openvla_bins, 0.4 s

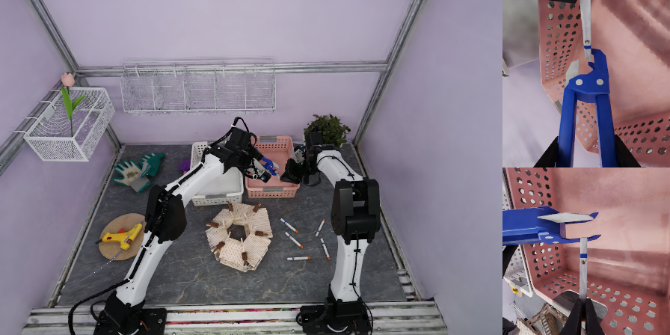R 121 43 975, -59 33 74, 79 45 42, 6. L 27 -28 1001, 51 3 86, -59 74 32, 46. Camera 874, 0 -64 -77

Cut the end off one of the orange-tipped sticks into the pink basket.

128 128 128 128 128 128 0 132 134 124 121 138 131 121
